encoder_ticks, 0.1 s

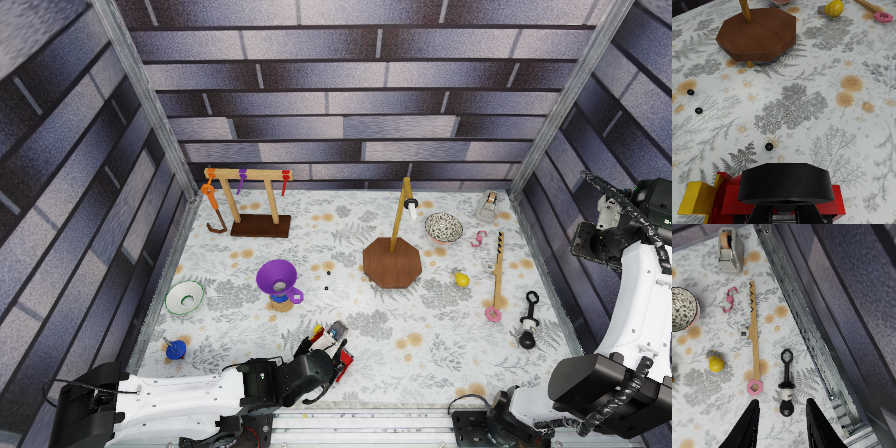R joints -31 81 98 -74 -4 -6, 290 -467 300, 49 -22 -84, -40 -91 0, 35. L joints -75 55 22 -6 -29 -16, 154 58 104, 65 -52 -56, -67 -74 -9, 16. Camera -120 59 893, 63 0 -78, 0 -100 0
1691,2973,3161,1208,2002,1977,35,1198,2679,2293,1985,1718,1869,16

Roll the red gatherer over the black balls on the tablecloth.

1691,2973,3161,1208,2002,1977,35,1192,2677,2303,2051,1700,1844,0
